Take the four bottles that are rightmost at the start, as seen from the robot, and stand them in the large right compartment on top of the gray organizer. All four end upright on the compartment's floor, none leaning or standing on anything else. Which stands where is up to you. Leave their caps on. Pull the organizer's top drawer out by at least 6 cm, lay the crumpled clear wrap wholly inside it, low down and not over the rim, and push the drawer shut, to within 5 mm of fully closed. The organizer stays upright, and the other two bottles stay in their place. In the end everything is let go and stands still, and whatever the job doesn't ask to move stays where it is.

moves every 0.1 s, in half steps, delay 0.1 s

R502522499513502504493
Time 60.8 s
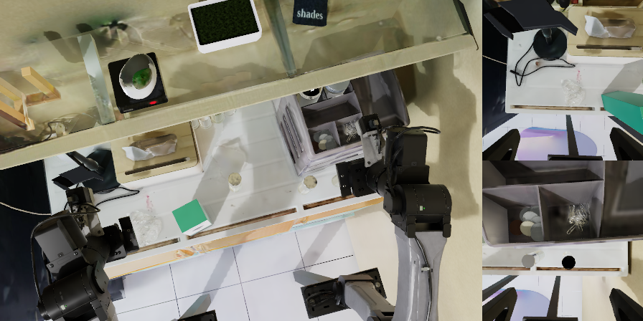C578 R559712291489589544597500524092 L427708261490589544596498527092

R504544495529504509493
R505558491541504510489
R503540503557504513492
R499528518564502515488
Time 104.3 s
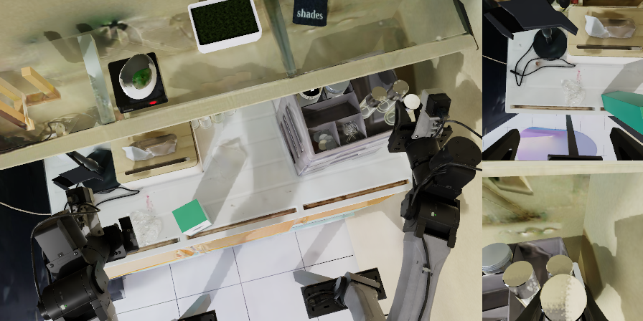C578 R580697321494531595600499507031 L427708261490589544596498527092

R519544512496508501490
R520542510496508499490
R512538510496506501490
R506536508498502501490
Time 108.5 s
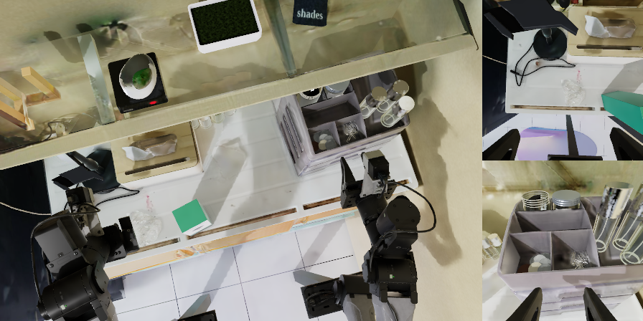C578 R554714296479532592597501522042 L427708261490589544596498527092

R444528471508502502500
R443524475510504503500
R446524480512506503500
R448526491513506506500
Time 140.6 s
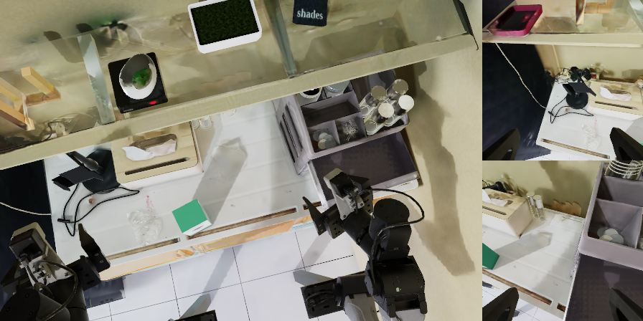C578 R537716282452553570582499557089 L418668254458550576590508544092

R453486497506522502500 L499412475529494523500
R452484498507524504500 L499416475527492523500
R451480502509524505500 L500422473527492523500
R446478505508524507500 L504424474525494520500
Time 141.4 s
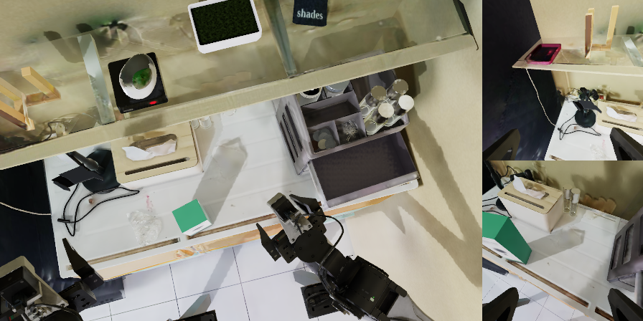C578 R512718269449559562576498564089 L419653247449532580586512550092

R429470502511522514500 L502448486516496515500
R425472499511520514500 L498458491513498512500
R424472496510518515500 L497464495512498510500
R422472496510518515500 L499464496512498510500
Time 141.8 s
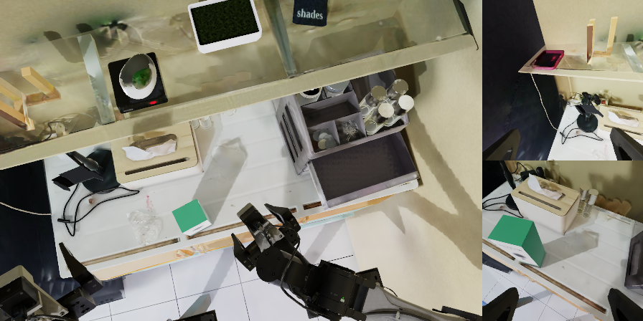C578 R499719265449561561575497566089 L419650245447528580584512552092

R421476493508516515500 L503464497512500510500
R417478490508514515500 L503470497510500509500
R416478488506514514500 L501480498507500506500
R416480488506514514500 L501488498
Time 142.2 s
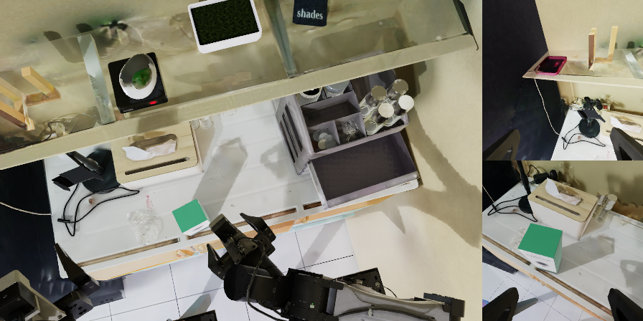C578 R486718259448561560574497567089 L419647245445523581584513553092

R414486487507516512500 L501494498
R417494484507518511500 L502500501
R419500484506520508500 L504502501
R423508486506526508500 L501504502
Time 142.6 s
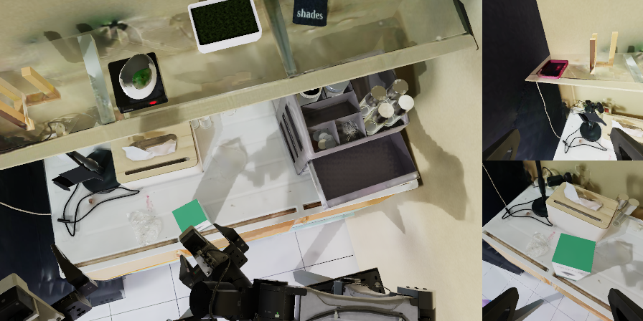C578 R473719254447562558573498568089 L419645244445521581583513554092

R427514487505532506500 L500504500
R433524486504536501500 L501504502
R437534488504540499500 L501504502
R443542489505544497500 L499504502
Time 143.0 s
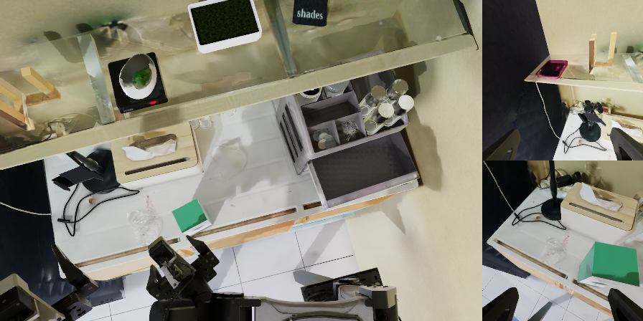C578 R458721249451563560578500562089 L419645244445521581584513553092

R450544492505544497500 L500504500
R459558505507542498500 L500504500
R470568518509538497500 L500504500
R480566525512532495500 L498504499
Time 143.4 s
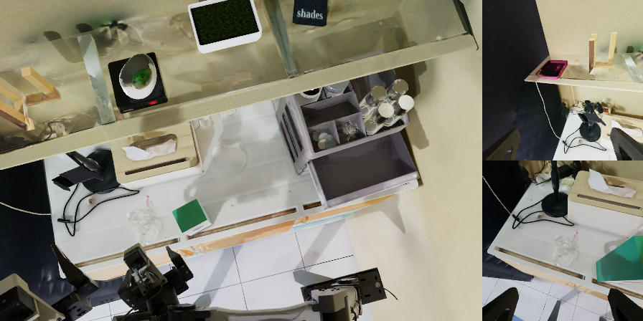C578 R447728245461566564586502550089 L419645244445521581584513553092

R482570534511524497500 L498504499
R486574540511518499500 L500504500
R488564540512514501500
R485580544511512499500 L498504499
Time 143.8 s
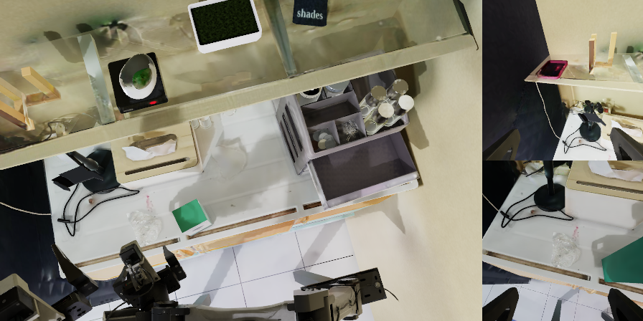C578 R444737247467568566590500544089 L419645244445521581584513553092

R482586539511508499500 L498504499
R482586534509506497500 L498504499
R486574527509504497500 L499504502
R486562525509502497500 L500504500
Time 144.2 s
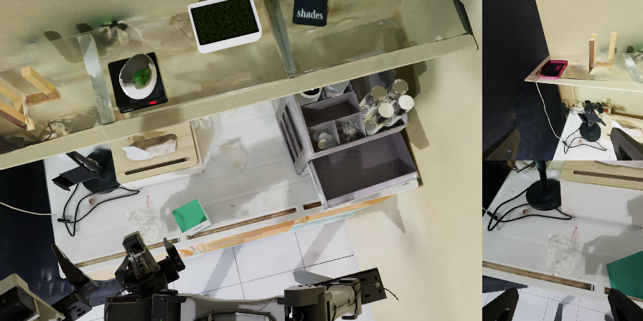C578 R442746251468568567591501542089 L419645244445521581584513553092

R491558522509502497500
R493558523510504495500
R498558522510504495500 L499504502
R500558521511504493500 L499504502
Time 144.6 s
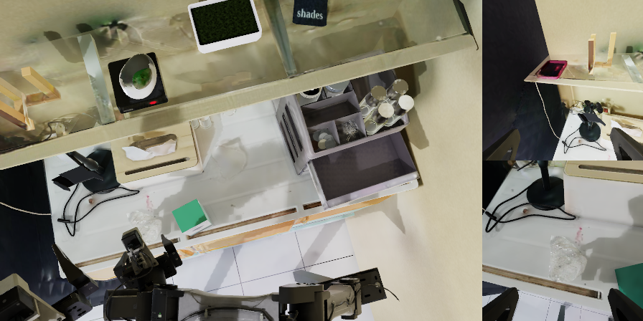C578 R440749253467567566590503542089 L419645244445521581584513553092

R501554519511504493500 L499504502
R500552521510504495500
R502554521511506493500
R505550518511506493500 L498504499
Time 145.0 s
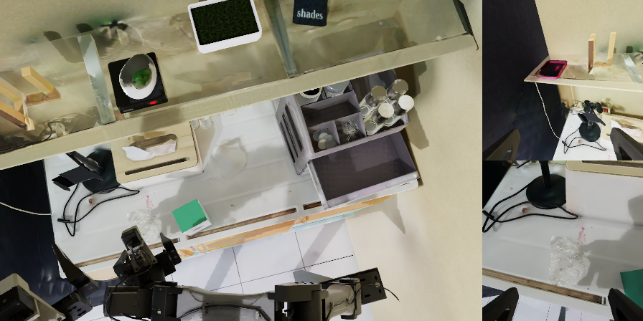C578 R439752254466567566590503543089 L419645245445521581584513553092

R506544516511506493500
R507538512511504493500
R509538513511504493500
R509538513511506493500
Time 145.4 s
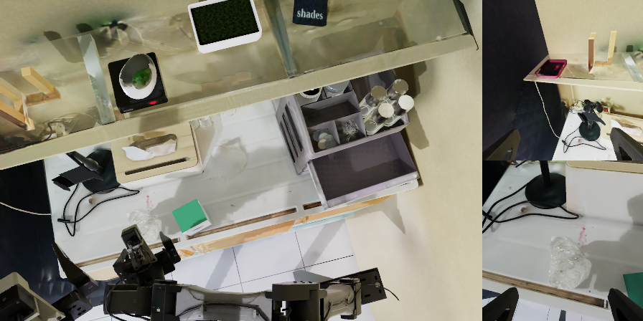C578 R438753254466567566590503543089 L419646245445522581584513553092

R511538514511506493500
R509530513511506493500
R507516511510504495500
R503500509506504500500
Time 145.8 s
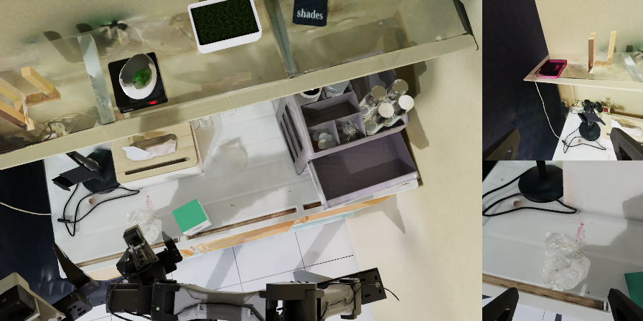C578 R439759255469567567591499542089 L419646245445521581584513553092

R503494505
R501494502
R502496501
hold
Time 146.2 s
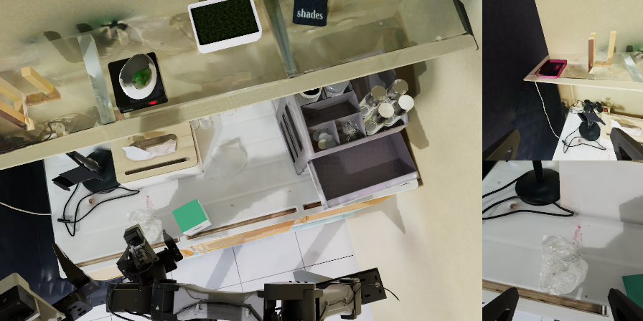C578 R440758256470565570591498541089 L419646245445521581584513553092

hold
R495520509
R490542518499500502500
R488560528
R485568529
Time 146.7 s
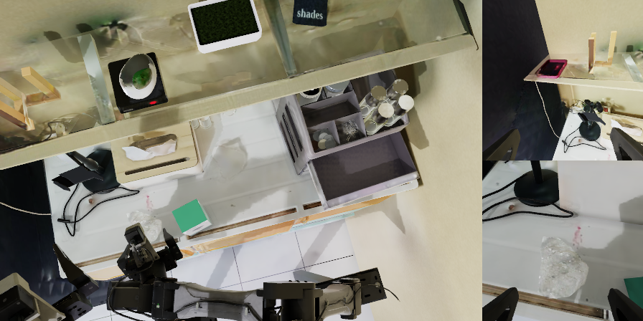C578 R439761258470565570592499540089 L419646245445521581584513553092

R486550521
R473524515498496506500
R464504515499494510500
R466500511497494510500
